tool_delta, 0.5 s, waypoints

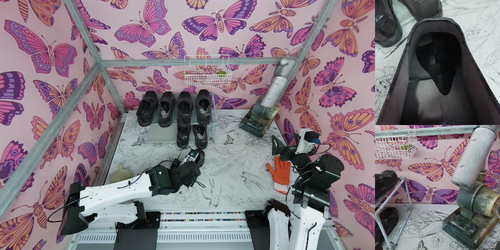R 386 517 364, -11 4 99, 99 3 11, 92. L -9 679 306, 27 72 64, 85 14 -51, 75. Camera 868, -1 77 64, 100 1 0

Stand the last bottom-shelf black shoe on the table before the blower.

R500500500500500500501 L627597544469547491459
